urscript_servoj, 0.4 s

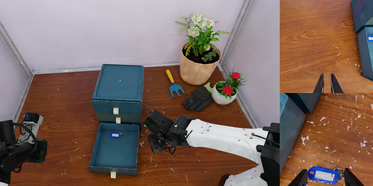R joints 50 81 49 -38 11 31, 223 -102 67, 37 11 -92, 28 -96 -1, 55. L joints 11 38 46 -60 12 16, 198 310 172, 62 -9 -78, -15 -99 -1, 13. Camera -115 4 776, 65 -6 -76, -9 -100 0
servoj([0.8808, 1.4079, 0.8560, -0.6599, 0.1997, 0.5393]) # right
rq_move(101) # right
servoj([0.1926, 0.6680, 0.8102, -1.0502, 0.2068, 0.2721]) # left
rq_move(220) # left

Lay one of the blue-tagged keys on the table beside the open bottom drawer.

servoj([0.8410, 1.5099, 0.8159, -0.5660, 0.1996, 0.5831]) # right
rq_move(217) # right
rq_move(221) # left
